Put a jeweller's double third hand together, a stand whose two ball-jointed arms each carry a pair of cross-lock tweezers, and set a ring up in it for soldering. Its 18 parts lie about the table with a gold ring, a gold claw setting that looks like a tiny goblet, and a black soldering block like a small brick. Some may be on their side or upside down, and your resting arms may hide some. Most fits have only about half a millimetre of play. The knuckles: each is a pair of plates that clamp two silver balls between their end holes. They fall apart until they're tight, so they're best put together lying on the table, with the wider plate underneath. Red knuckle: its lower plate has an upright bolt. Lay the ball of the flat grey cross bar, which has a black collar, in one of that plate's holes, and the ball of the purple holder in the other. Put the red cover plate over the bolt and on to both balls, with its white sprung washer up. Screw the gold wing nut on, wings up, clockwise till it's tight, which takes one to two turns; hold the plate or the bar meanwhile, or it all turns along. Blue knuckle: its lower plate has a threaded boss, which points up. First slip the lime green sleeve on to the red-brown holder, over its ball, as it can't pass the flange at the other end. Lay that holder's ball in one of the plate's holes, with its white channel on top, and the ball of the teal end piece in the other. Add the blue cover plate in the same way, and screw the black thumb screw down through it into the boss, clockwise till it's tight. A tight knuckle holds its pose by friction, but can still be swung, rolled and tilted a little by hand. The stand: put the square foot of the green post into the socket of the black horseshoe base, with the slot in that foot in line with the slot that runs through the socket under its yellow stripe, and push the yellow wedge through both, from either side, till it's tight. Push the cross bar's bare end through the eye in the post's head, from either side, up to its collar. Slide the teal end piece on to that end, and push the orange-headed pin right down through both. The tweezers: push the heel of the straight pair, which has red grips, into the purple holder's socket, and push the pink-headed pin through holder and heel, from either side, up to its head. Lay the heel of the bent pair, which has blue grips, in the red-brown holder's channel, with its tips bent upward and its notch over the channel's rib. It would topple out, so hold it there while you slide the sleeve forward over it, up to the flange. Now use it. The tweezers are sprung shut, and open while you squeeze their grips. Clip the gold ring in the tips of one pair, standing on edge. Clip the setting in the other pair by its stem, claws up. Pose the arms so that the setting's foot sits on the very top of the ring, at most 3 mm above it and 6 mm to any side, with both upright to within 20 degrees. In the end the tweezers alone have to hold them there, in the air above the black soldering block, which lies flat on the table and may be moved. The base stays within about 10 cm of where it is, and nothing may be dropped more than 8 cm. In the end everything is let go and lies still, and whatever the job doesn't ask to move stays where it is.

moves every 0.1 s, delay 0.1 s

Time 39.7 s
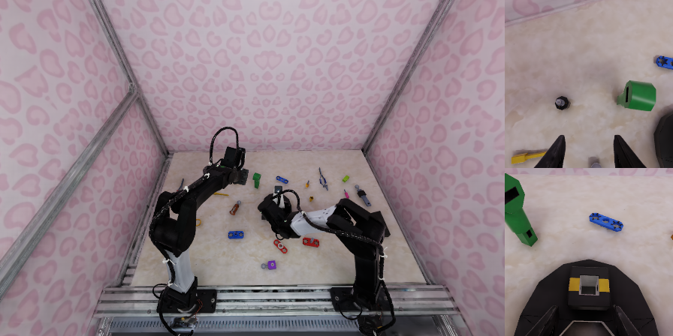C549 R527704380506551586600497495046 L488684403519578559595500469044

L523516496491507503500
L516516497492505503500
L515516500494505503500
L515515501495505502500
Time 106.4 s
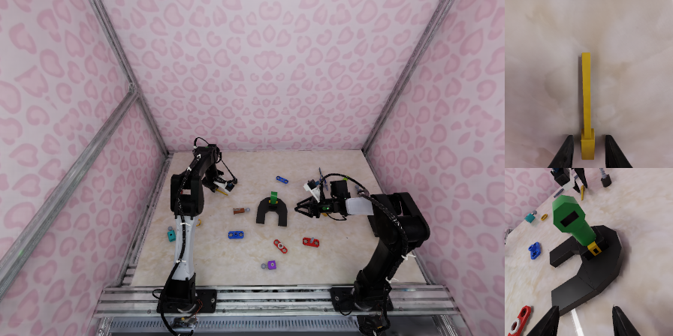C549 R547701371411540520540551576046 L452715405500600499452499412029

hold
hold
L500500500501500500471
L500499500501500500471
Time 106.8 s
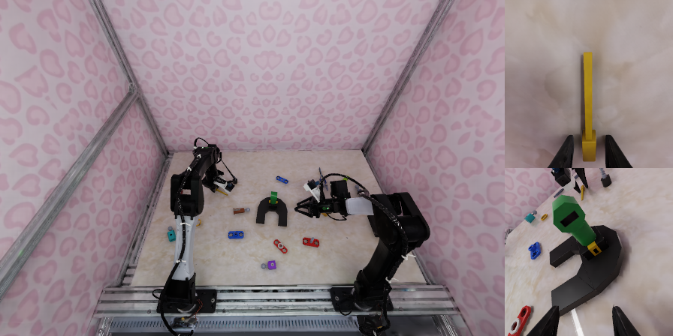C549 R547701371411540520540551576046 L452715405500600500452500412020

L500498499500500501489
L500498498500500501490
L499498498500500501490
L499498498
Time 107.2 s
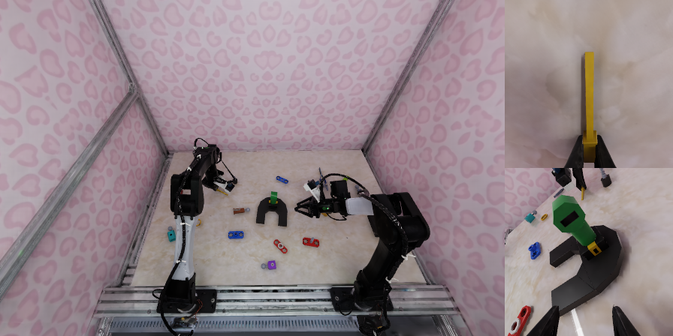C549 R547701371411540520540551576046 L452715406500600500452501412010

L499498498
L499498498
L499498499
L499498499
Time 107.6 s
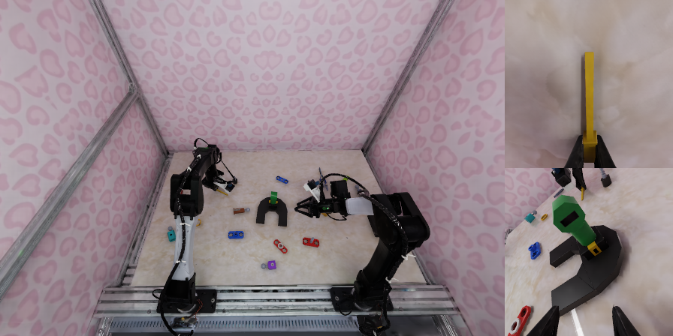C549 R547701371411540520540551576046 L452715405500600500452501412010

L499498499
hold
hold
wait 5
L501492499500495499490
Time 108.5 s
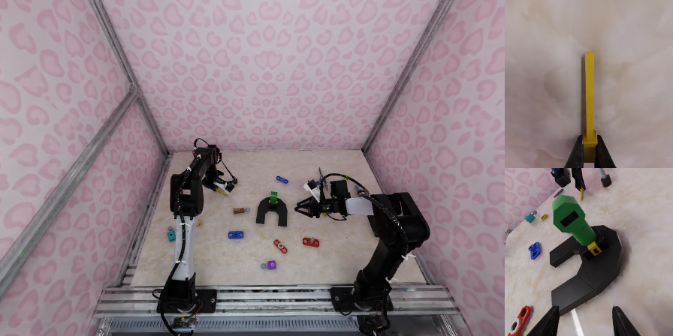C549 R547701371411540520540551576046 L452715405500600500452499412010

L502485496500490499490
L503486492501483499490
L504487491502477499490
L504492489502473499490
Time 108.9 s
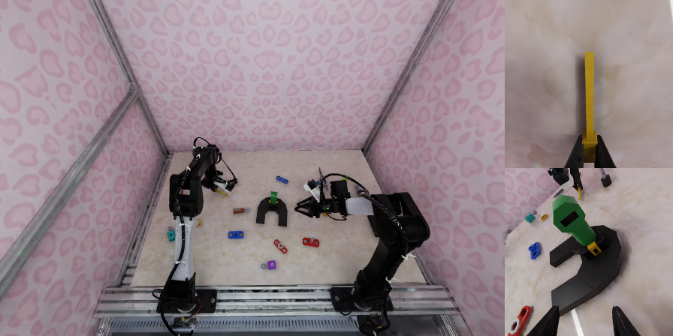C549 R547701371411540520540551576046 L451713402499600498460497408010

L505497493503471499490
L505500494503470499490
L506501496504470499490
L506499497504469499490
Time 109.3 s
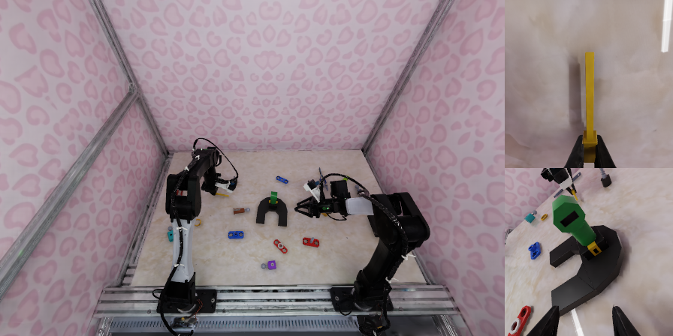C549 R547701371411540520540551576046 L452712396499600496485496401010

L506498497505469499490
L506498497505469499490
L505498497505470499490
L504498502505477499490
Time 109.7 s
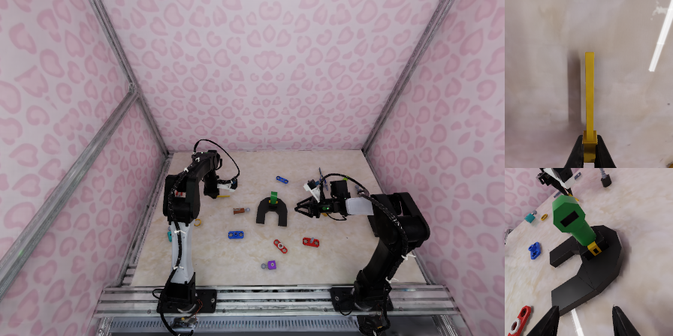C549 R547701371411540520540551576046 L453712391499600495513496401010

L504501504505481499490
L504504505505483499490
L504505503504484499490
L504506506504489499490
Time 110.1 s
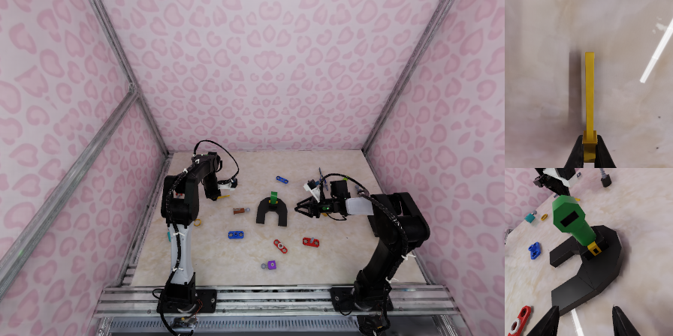C549 R547701371411540520540551576046 L453713389499600496531497405010

L504506509505493499490
L503505510505496499490
L503504509504497499490
L503501510504498499490
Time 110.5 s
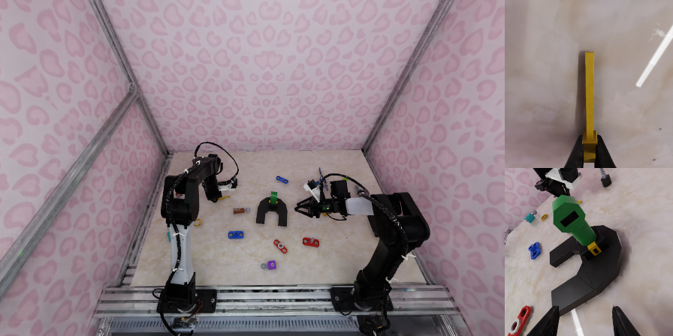C549 R547701371411540520540551576046 L453715388499600496537497407010

L503501509504498499490
L503501508503499499490
L503501508503499499490
L503501507503499499490
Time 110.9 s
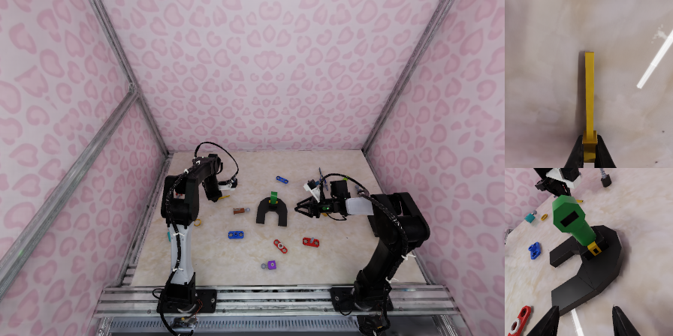C549 R547701371411540520540551576046 L454715389499600498538498407010

L502501505
L501501503
hold
hold
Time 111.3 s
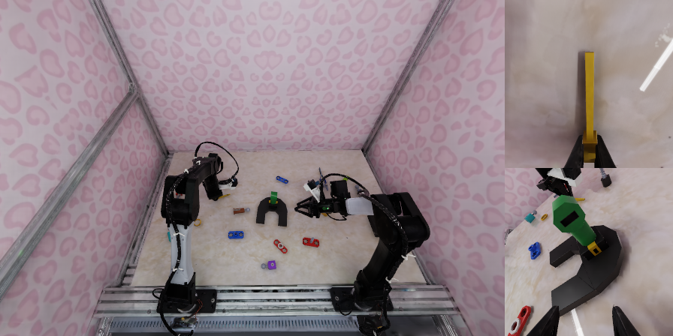C549 R547701371411540520540551576046 L454715391499600500539501408010

hold
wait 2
L501500499499500499514
L501500499499500499512
L500488499499500500510
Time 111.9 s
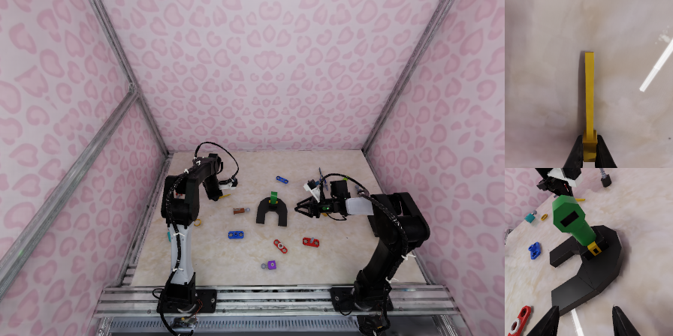C549 R547701371411540520540551576046 L454715391499600500539500408017

L500475499
L499476500
L500480502
L499487500
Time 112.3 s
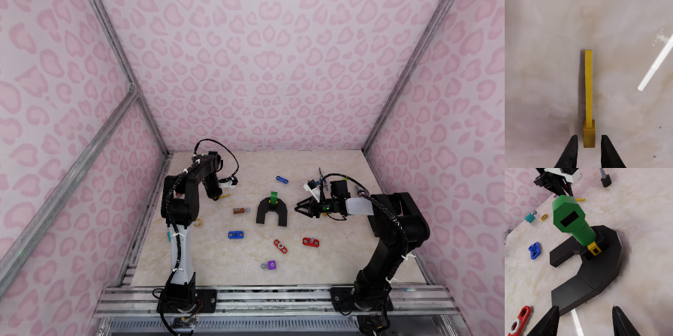C549 R547701371411540520540551576046 L454712391500600499539499408022

L499492500
L500492502
L500492503
L500493503
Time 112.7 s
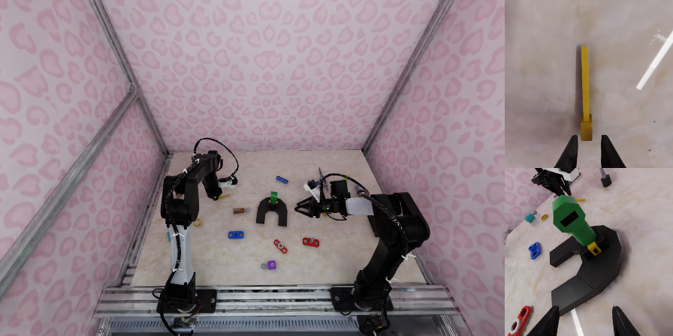C549 R547701371411540520540551576046 L454710390500600498539499408022

L500496501
L499497500
L499498500
hold
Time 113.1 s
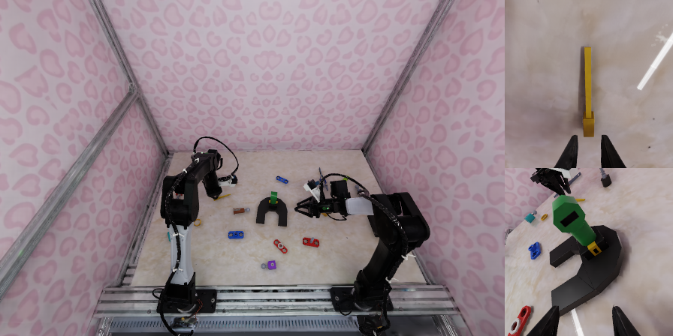C549 R547701371411540520540551576046 L454709391500600499539499408022

hold
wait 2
L496499500503500493507
L493497499506500486507
L493496497509500480500
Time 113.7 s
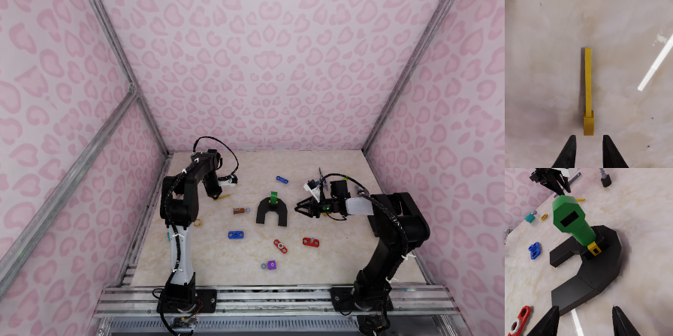C549 R547701371411540520540551576046 L454708390502600500539499408026

L492495500511501477500
L496496503512503475500
L501497504513504474500
L502497503513505474500
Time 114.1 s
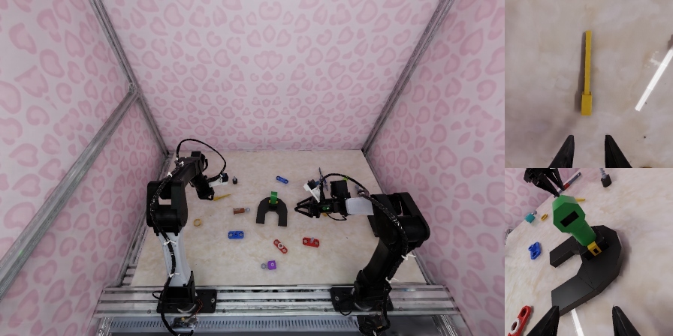C549 R547701371411540520540551576046 L450706388521597508542498409028

L502495502514505474500
L504495504511505480500
L506497505508505487500
L508499505506504492500
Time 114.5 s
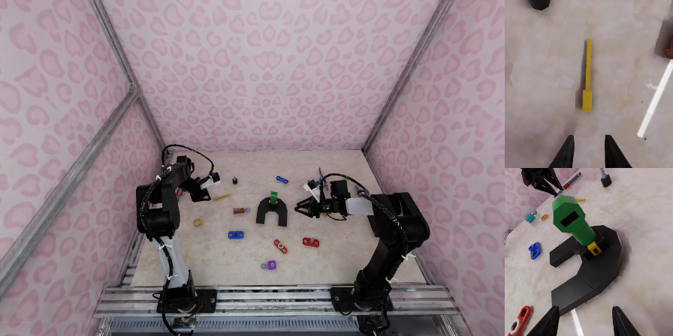C549 R547701371411540520540551576046 L448704388541590517542498409028

L506501503504504495500
L505503501503503496500
L504503500502503497500
L504503500501502498500
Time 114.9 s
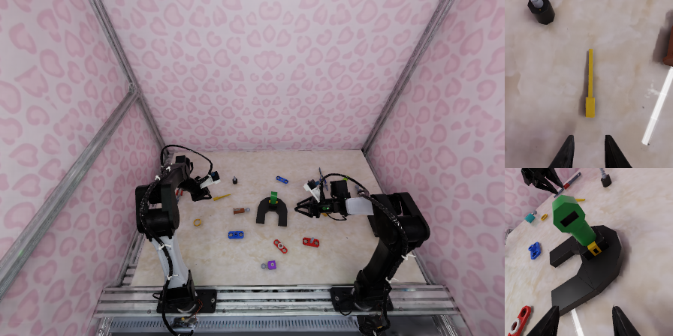C549 R547701371411540520540551576046 L449704389545588519540499408028

L502502500
L501502500
L500503499
L500503499
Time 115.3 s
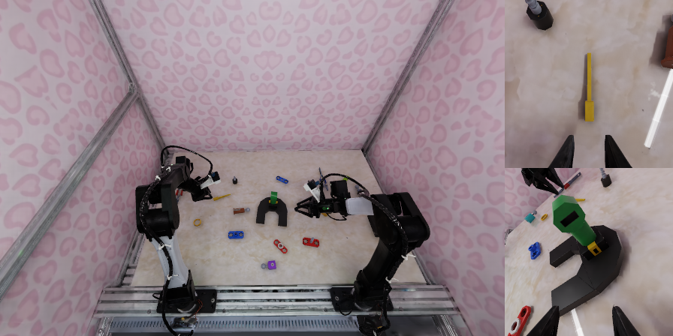C549 R547701371411540520540551576046 L450704389546587519539500408028

L500502499
hold
L499502499
L499502499
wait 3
L504509502
L508515503
L509519505
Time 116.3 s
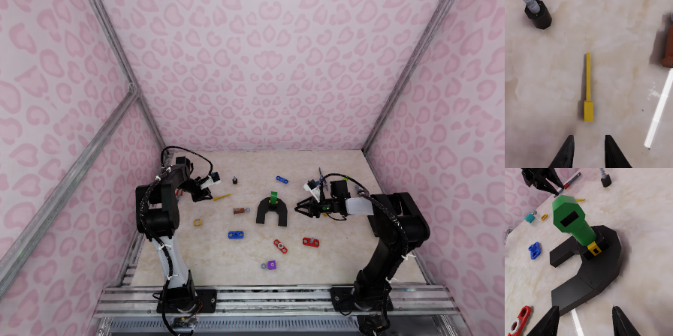C549 R547701371411540520540551576046 L450704389546586519539500408028

L510520505
L508520505
L506518505
L504516505
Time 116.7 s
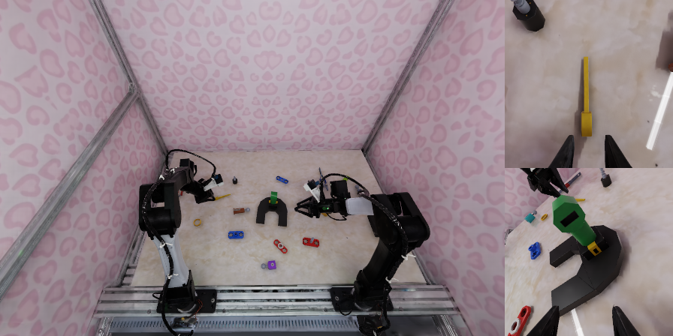C549 R547701371411540520540551576046 L453709389547586519538500407028

L504515505
L505515503
L504513502
L503512502
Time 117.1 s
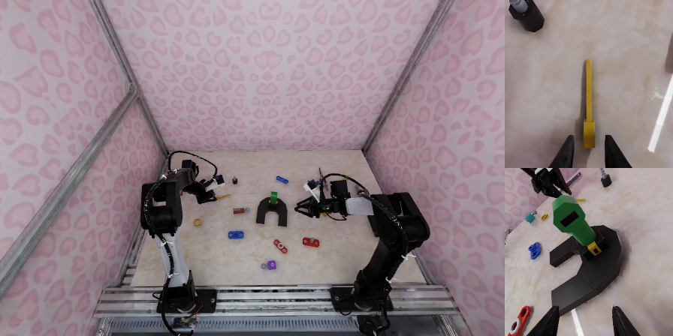C549 R547701371411540520540551576046 L454711390547586520538501407028

L502511502
L501511501
L501510501
L501509500
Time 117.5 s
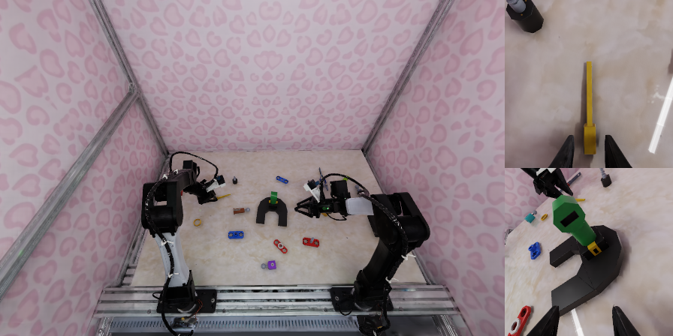C549 R547701371411540520540551576046 L454712391547586520538501408028

L501509500
L501508500
L501508500
L500507500
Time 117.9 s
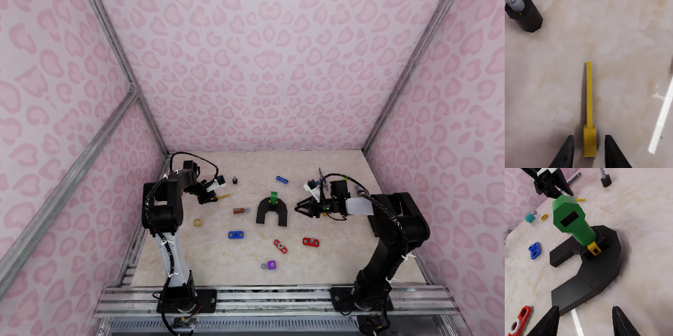C549 R547701371411540520540551576046 L455713391547586520538500408028

L499504500
hold
hold
hold
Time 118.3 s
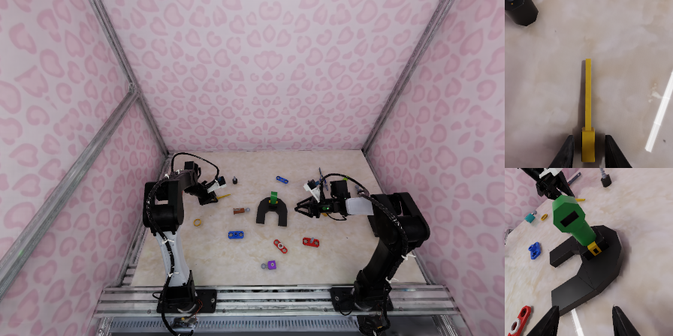C549 R547701371411540520540551576046 L455714391546587519539499408028

L500499500501501500471
L500499500501501499471
L500499500501501499489
L500500500500501499490
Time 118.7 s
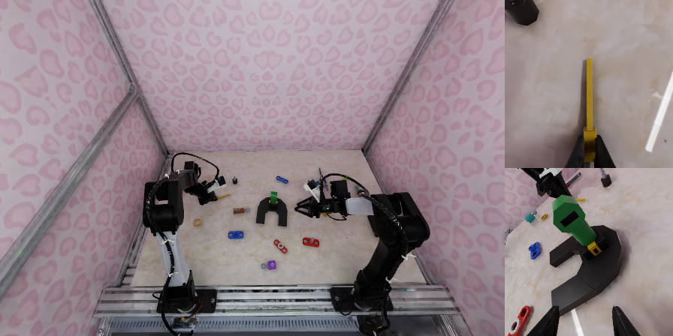C549 R547701371411540520540551576046 L455714391546587519539499408010

L500499500500500499490
L501499500500500499490
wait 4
R494501497504504495500 L504487500500502500490
R489502494508509491500 L508475499500504500490
R484502492511513486500 L521476500501512500490
R484498498515516485500 L534480500502520500490
R487496506518519484500 L545487499502525500490
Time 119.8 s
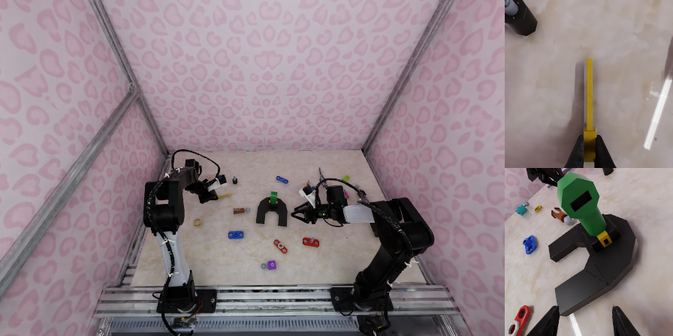C549 R542704365415547524547545576046 L457711391547587516535499406010

R490498509518521484500 L547495496500527500490
R491498509518522484500 L545501493498527500490
R492497510519523484500 L542501492498527500490
R493495509519524484500 L542499492499528500490
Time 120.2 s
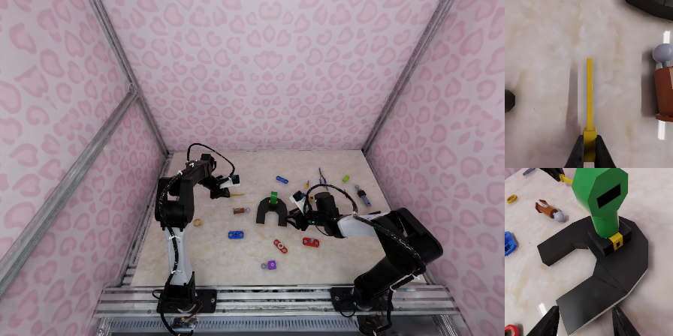C549 R535705362428557540562525575046 L472709392550587505508501400010

R495494509519524484500 L543497492500528500490
R496493510519525485500 L543498491499528500490
R498493509519525485500 L542498490499528500490
R499493508520526485500 L539498488498522500490
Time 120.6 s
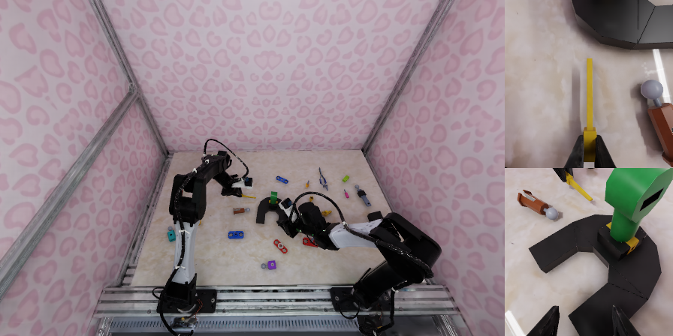C549 R529706359445561557573502568046 L487710392549587493481503402011

R499494509519525486500 L534498486497516500490
R502493513515522490500 L522497487496509500490
R501489513516522491500 L511497490497505500490
R499489509517522490500 L502498494497502500490
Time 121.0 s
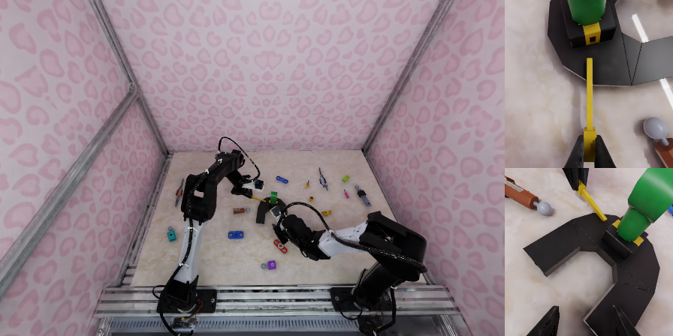C549 R525707357463559572581482556046 L497710390548587484465503406010

R500492506513517491500 L500498495
R501494504513517491500 L499498496
R504494505512517491500 L500498497
R501495504513517491500 L500499498
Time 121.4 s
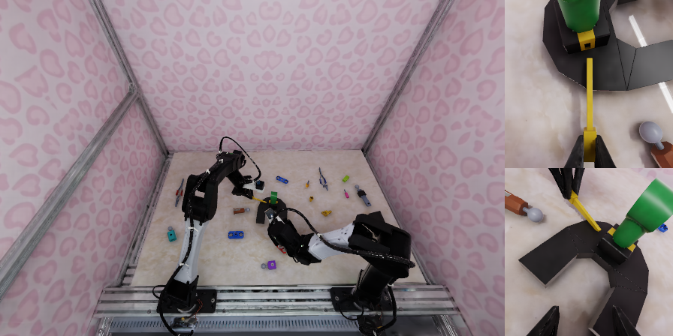C549 R522707357478554581584468544046 L498709389547586483464501407010

R501494502510513493500
R505494503510513494500
R505493503510513494500
R501495501510512493500
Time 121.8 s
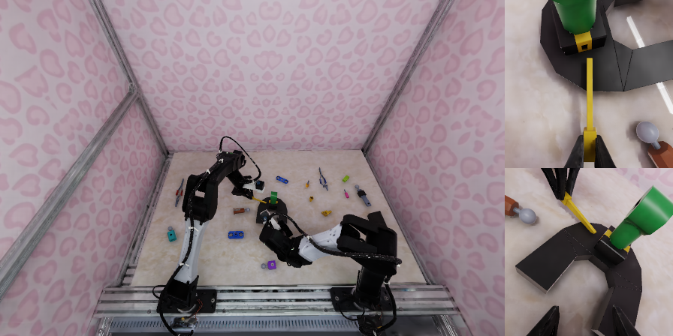C549 R521707357489549586585459534046 L498709388547586481463500407010

R499495499510512492500
R502495500509511493500
R506495501508509495500
R509495502506507497500
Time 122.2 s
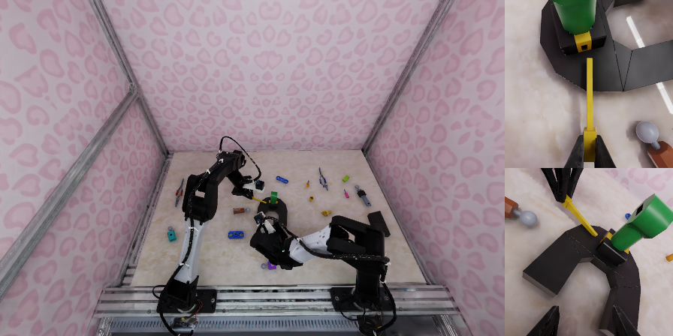C549 R518707356497545589584453527046 L498709388547586481463500407010

R508495503505506498500
R506495503505505498500
R505495503505505499500
R503495502504504499500
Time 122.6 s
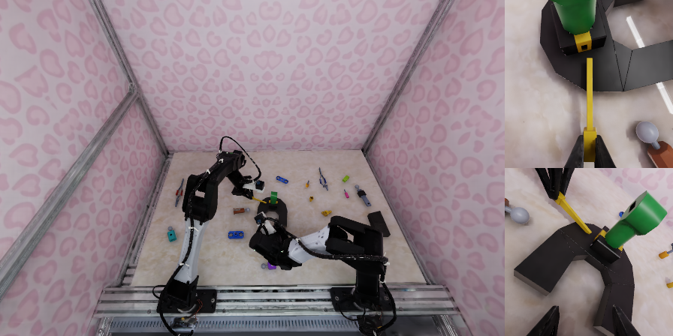C549 R519706356501544590584450523046 L498709388547586481463500407010

R501496501503502500500
R500498500
hold
hold
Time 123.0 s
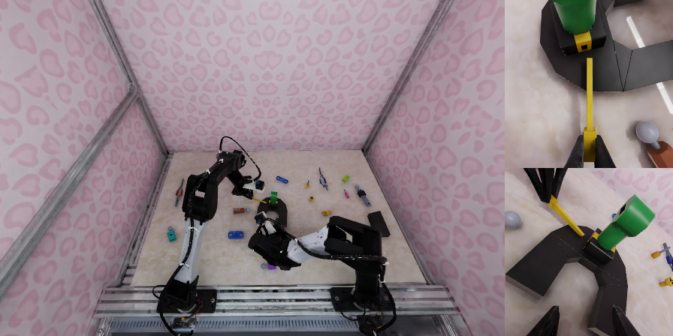C549 R520705356504541591584449519046 L498709388547586481463500407010

hold
hold
hold
hold
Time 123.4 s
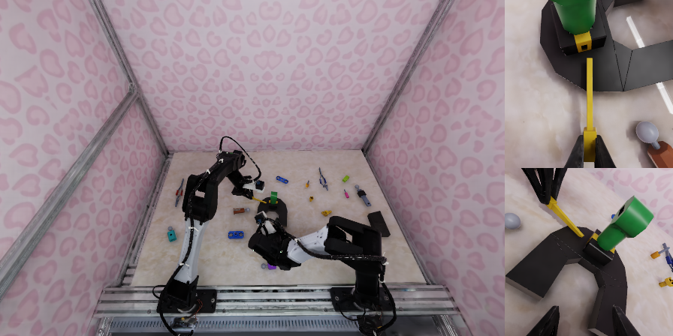C549 R520705356504540592584449519046 L498709388547586481463500407010

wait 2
R501502500
R501502500 L503499500
R501502500 L506499500499501499490
R501502499 L507499500499500498490
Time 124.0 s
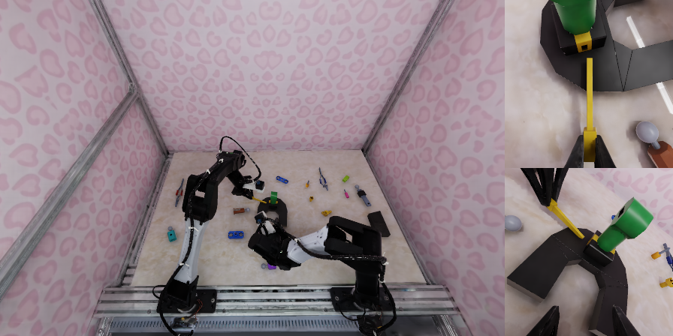C549 R520705356503540592585450519046 L498709389547586482463500407010

R501502500 L507500499
L507500495
L508500495
L508500495
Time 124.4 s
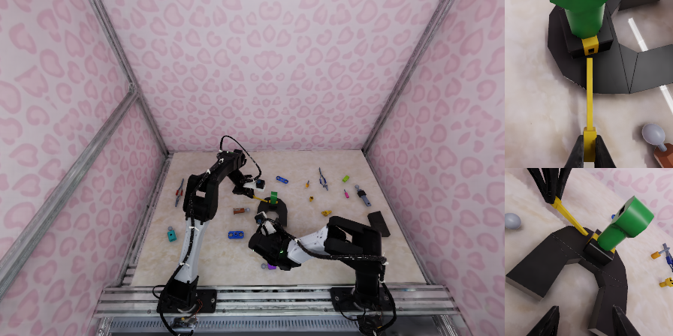C549 R520705356503540592584449519046 L499709390549585482463502407010

L507501496
L505501497
L503501498
L503501498
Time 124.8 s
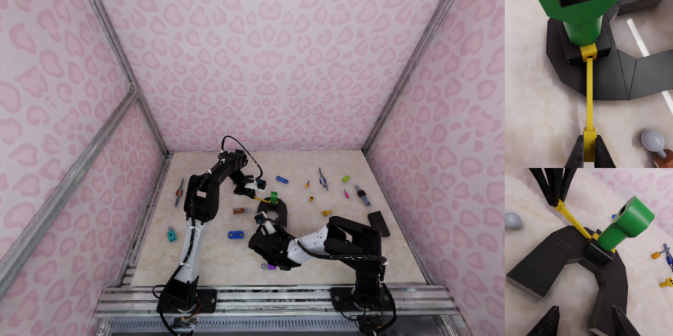C549 R520705356503540591584449519046 L500709389549585481462501407010

L503501498
L503500498
L502501498
L502500499
L502501499
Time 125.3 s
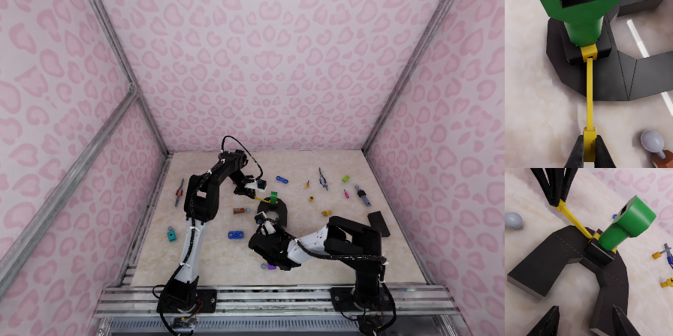C549 R520705356503541591584449520046 L500709389549585481463501407010

L502501499
L502500499
hold
hold
